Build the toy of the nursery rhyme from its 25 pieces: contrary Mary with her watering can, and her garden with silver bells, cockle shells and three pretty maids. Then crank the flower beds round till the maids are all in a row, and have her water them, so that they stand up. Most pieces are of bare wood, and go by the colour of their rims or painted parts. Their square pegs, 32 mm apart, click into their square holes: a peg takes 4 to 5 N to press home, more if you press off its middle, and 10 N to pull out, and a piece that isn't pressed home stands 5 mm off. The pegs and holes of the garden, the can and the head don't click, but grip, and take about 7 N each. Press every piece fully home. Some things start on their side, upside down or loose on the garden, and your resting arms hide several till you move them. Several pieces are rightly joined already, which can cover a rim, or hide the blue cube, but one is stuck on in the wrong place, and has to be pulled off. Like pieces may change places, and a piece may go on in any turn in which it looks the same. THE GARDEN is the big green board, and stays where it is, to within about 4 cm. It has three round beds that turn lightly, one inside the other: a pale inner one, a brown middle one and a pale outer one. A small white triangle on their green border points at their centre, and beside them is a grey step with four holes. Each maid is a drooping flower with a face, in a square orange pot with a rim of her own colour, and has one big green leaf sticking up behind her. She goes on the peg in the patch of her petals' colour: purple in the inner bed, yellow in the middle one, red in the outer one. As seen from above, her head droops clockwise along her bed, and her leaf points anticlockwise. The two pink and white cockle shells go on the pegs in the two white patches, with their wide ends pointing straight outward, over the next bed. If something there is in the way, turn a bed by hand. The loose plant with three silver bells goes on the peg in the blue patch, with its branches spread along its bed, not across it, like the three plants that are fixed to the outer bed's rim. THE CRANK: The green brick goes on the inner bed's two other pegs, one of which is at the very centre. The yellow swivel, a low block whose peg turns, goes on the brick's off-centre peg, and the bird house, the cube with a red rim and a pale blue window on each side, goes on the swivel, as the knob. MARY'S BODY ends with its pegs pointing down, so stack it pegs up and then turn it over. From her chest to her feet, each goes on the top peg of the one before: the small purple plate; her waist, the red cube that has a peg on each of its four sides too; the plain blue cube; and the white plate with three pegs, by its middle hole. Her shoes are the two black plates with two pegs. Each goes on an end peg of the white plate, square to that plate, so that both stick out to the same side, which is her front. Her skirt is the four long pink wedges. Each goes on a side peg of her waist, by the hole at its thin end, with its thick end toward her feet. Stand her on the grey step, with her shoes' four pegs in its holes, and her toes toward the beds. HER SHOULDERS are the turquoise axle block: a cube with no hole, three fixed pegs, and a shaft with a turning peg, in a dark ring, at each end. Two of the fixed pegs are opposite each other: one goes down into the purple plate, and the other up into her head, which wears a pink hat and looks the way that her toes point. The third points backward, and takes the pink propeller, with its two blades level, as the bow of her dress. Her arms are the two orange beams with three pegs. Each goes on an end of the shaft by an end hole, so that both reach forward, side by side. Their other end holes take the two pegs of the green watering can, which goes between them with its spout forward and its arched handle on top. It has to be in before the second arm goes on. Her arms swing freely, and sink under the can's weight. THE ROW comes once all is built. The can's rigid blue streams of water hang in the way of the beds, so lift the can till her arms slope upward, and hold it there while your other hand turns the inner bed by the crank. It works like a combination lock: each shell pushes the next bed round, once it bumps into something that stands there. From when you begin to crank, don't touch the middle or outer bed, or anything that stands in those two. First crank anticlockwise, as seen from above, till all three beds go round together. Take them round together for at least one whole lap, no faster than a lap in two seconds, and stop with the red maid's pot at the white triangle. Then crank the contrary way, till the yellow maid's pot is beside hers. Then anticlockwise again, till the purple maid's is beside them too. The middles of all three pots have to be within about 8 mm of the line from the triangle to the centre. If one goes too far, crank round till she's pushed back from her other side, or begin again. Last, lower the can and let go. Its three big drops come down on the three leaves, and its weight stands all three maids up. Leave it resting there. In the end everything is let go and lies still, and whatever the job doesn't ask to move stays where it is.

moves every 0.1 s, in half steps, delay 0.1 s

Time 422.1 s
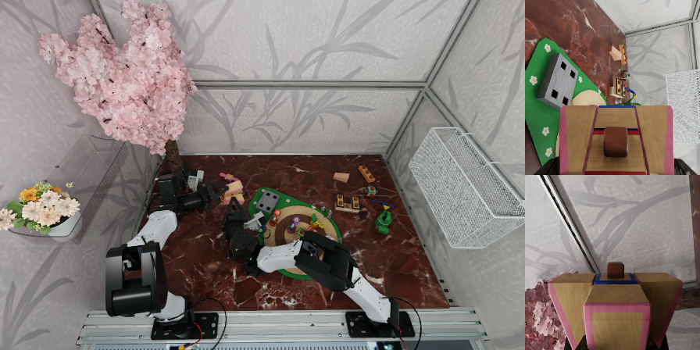C550 R475676370484489598466594505031 L470675375583527548535406493068

R507470522507496509490 L543516441471528479490
R511464527510492510490 L546516436464534477490
R510466525511498511490 L546516436466530476490
R507468525513504510490 L546516436467524475490
R505466526507506509490 L546518436470522475490
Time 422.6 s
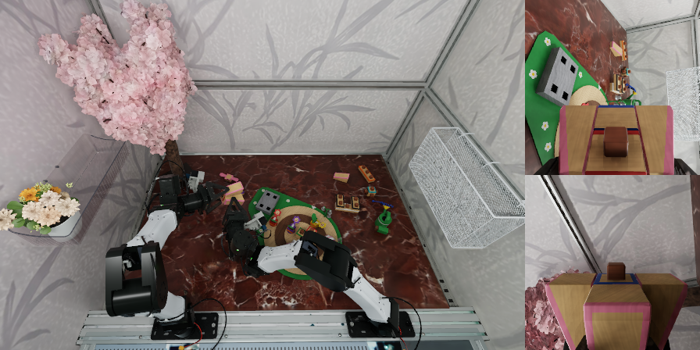C550 R475676370483488598466594506031 L470675374584528546534406494068

R504464525501508512490 L545520434476520479490
R504464528497502512490 L546520436478526482490
R506462531496498511490 L546518439479530483490
R508460532501494512490 L546512441476536483490
R510460533507490509490 L545510444472540481490
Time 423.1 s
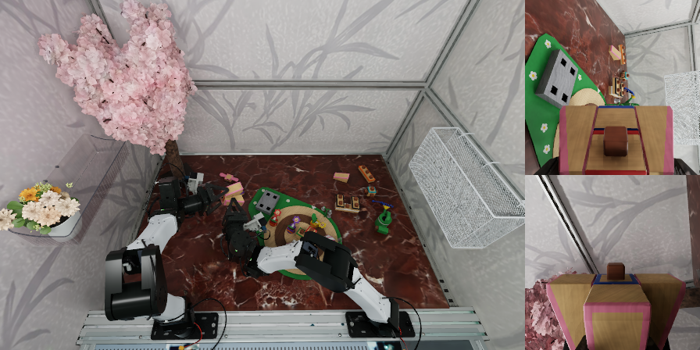C550 R475676370483490598467594504031 L470675374583527549534406495068

R507472522509496508490 L535510460482528486490
R501484512507502505490 L523510474490516490490
R498490504504502505490 L512506486498508494490
R498496497502502503490 L503504498503502498490
R498496497 L503502498
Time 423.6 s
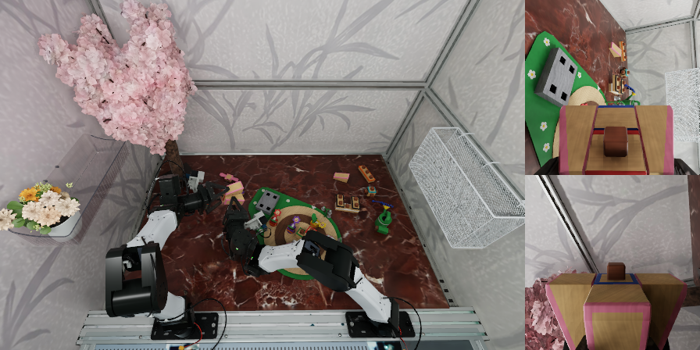C550 R475676370482490598467594504031 L470675374584528547534406495068

R499496498 L503502498
R500496503504504505490 L503502498
R500496503504504505490 L503502498
R500496503502504506490 L503502498
R500498503502504506490 L503504498
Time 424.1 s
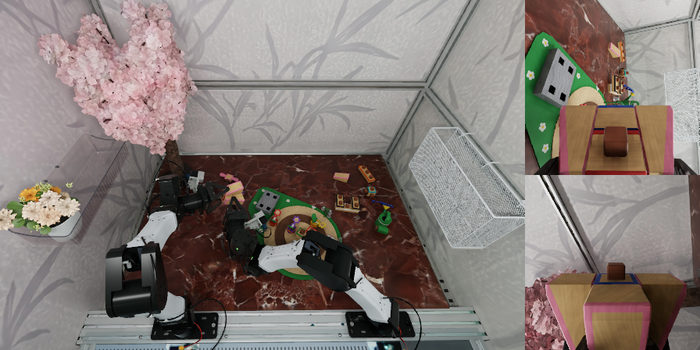C550 R475676370482489598468595504031 L470674374584527547533406495068

R500498503502504506490 L503504498
R500498503502504506490 L503504498
R500498503502504506490 L503504498
R500498503502504506490 L503504498
R500498503502502506490 L503504498
L503506498
L503506498
L503506498
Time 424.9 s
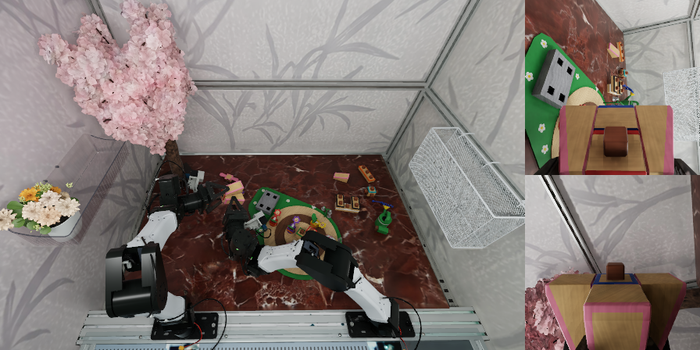C550 R475675370483488598467594506031 L470674374584527547533406493068

L503506498
L503506498
L503506498
L503506498
L502504499
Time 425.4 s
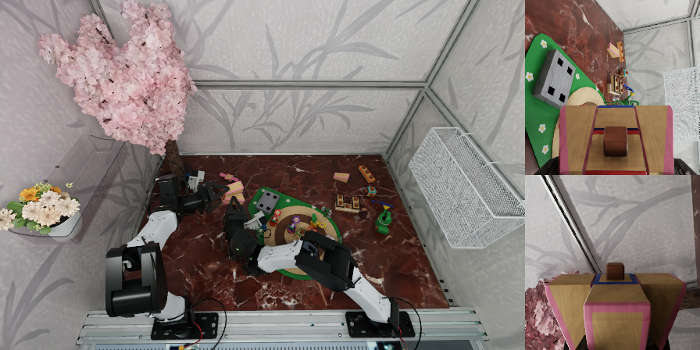C550 R475676371484488598466594506031 L470674374584527547534406493068

L503504498
L503504498
R499502496500500500490 L495500507505496503490
R498506491498500497490 L488496517509492505490
R499510488499506498490 L482492522512484506490
R499510486499510498490 L477488529512478506490
R500510487495508497490 L478486527516480508490
R500504490489502493490 L480480526520486512490
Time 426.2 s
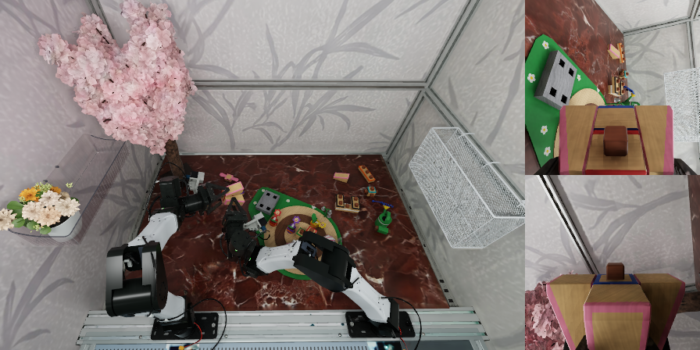C550 R475677370486489598467594506031 L470676374584526548533406493068

R500500490492492493490 L481478528518494514490
R500498490497486492490 L484476528518500514490
R501496489503488495490 L485474527512500509490
R501496489509490498490 L483476526507498505490
R500494487510498500490 L481474525508488504490
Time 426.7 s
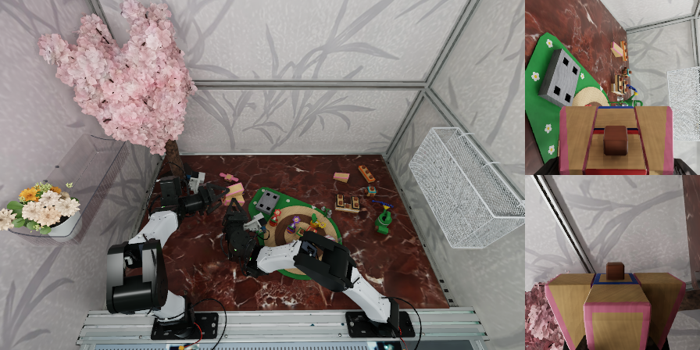C550 R475677371485489598466594505031 L470676375585527546534406492068

R499496486508504501490 L479476524510480503490
R500498490502502499490 L485486517507484502490
R501494494498498497490 L492488509505492503490
R501490494 L493486508505496503490
R500490497 L495486507502496503490
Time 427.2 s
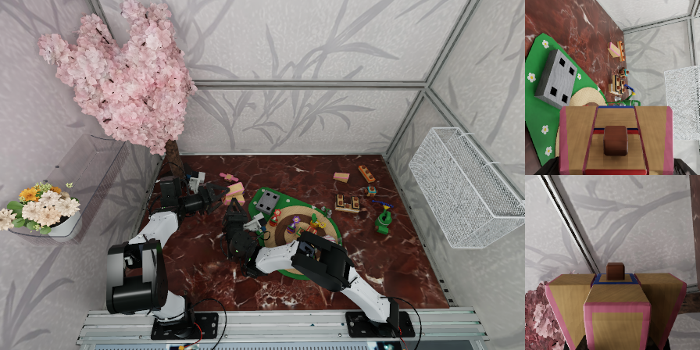C550 R475678371486487598466594507031 L470676375584526547533406492068

R502490496 L497486505
R502488496 L497484505
R502488496 L497484505
R502488496 L497484505
R502488496 L497484505
R502486496 L497484505
R502488496 L497484505
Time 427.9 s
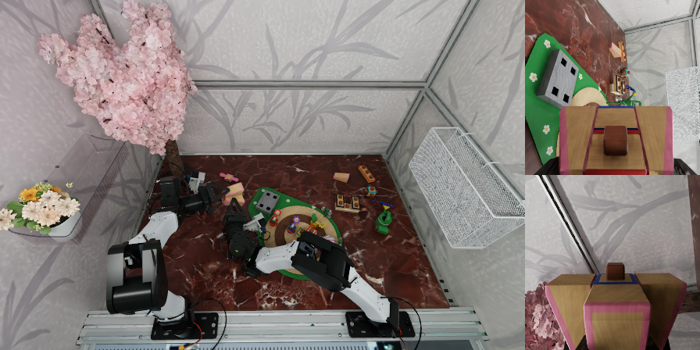C550 R475678371486488598466594507031 L470677375584527547534406493068

R502488496 L497484505
R502486496 L497484505
R502486496 L497484505
R500494497500498497490 L485478510505490506490
R500500500500500500490 L474472515503484510490
R502498499500500500525 L453462521503472520490
R502498499499500498525 L434452526502462529490
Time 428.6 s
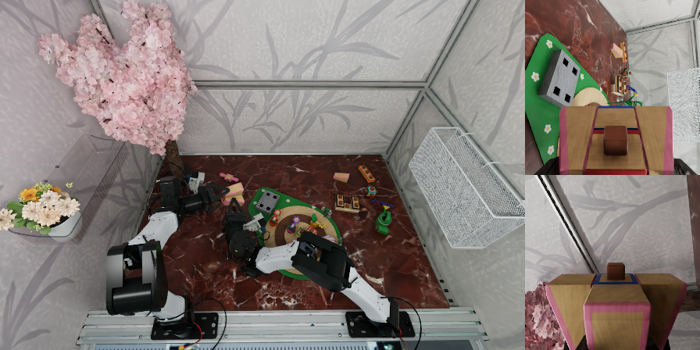C550 R474677371485487598464593506043 L469675374582530549537407495068

R507506477499502496523 L417446527502452534490
R513512455499504496500 L400444528500446538490
R521514430498504484500 L392446518499444541490
R532516414496508472500 L391448510498444542490
R539502452500512452500 L398454499498450540490
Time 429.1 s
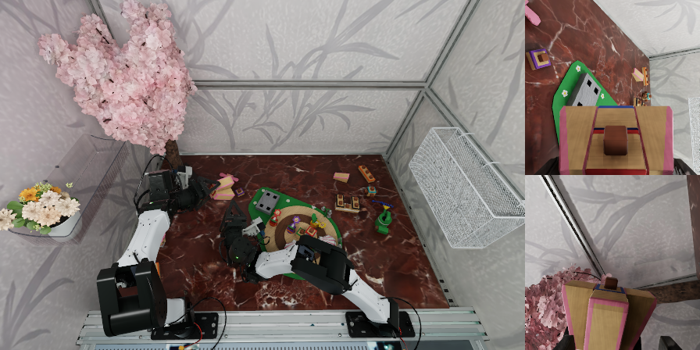C550 R474679362482488598467594505055 L458668376564544563553415505067

R543488497503516436500 L404454494498454537490
R543488545505518419500 L418462496498460530490
R545498577506518407500 L430468499499466524490
R540510593504514398500 L447476504501474517490
R533514597504510395500 L459482509503480510490
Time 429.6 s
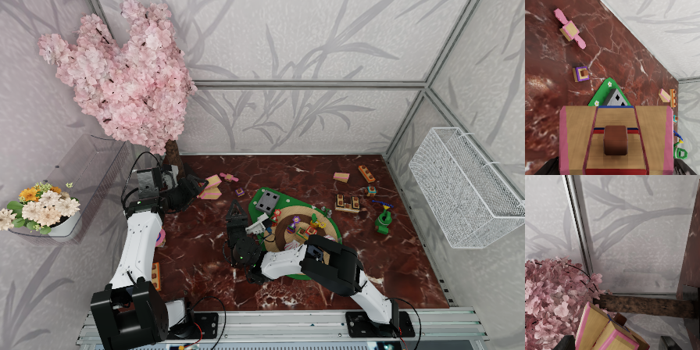C550 R480674368485489598502599511055 L450666373549555568562424517067

R527512596501506395500 L463478511506482508490
R527506599500502396500 L464474516509482508490
R532508602498500397500 L464474516509482508490
R540512606498498397500 L464474516509482508490
R548518607495496397500 L466472514509484508490
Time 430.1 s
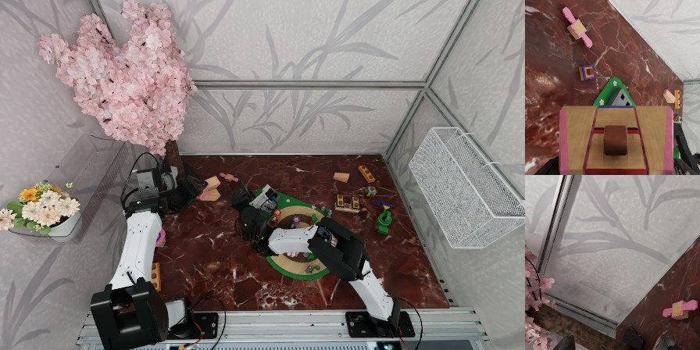C550 R486674390483496598554583513055 L450666373548556568563424518067

R554524605493496397500 L466472514509484508490
R563530603488492397500 L470472513508484507490
R569532601487490399500 L473472514509486505490
R582542598482486400500 L474470513509488505490
R591546596481484401500 L474470513509488505490
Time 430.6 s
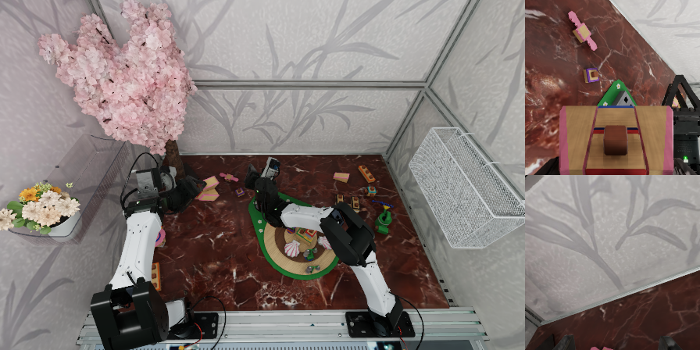C550 R501677416480512597591539514055 L449667373546556569563425519067

R603556589477480403500 L476470511509488505490
R612562585474476406500 L476470511509488505490
R625574575470470407500 L476470511509488505490
R634580567465466410500 L476470511509488505490
R644592550462462416500 L476470511509488505490
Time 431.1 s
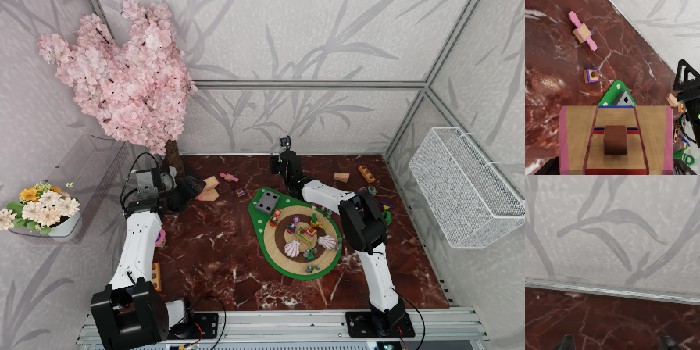C550 R524680434479531593597498522055 L448667373545556569564425520067

R649602538457458419500 L479472512508490504490
R653616517453452427500 L486476511507492502490
R656622502449448435500 L493486508504496502490
R655626477449444448500 L497494505
R656624462448442457500 L497496505
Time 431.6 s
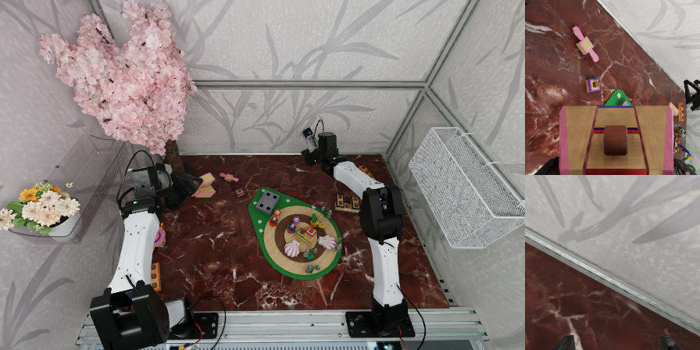C550 R558687444476555580583469546055 L446664374541555572564426520067

R650616438451440473500 L498494504
R644606425454438483500 L498494504
R628596410458438498500 L498494504
R613588404462440510500 L498496504
R581588406468446520500 L498496504
